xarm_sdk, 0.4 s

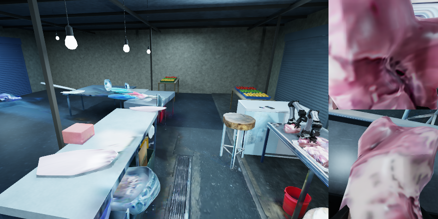R 67 11 93, 51 7 -86, 18 -98 2, 66. L 107 464 96, 5 -13 -99, -4 -99 13, 60. Camera 1486 2550 1082, 17 -94 -30, -98 -18 0
right.set_servo_cartesian([67.2, 11.3, 93.3, 178.6, -30.8, 10.9])
right.set_gripper_position(606)
left.set_servo_cartesian([107.4, 464.0, 96.3, 172.7, -3.0, -1.8])
left.set_gripper_position(558)

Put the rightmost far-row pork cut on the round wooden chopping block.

right.set_servo_cartesian([120.8, -12.8, 176.7, 179.8, -37.6, 8.5])
right.set_gripper_position(236)
left.set_servo_cartesian([120.6, 467.0, 187.0, 179.9, -6.0, -2.2])
left.set_gripper_position(193)
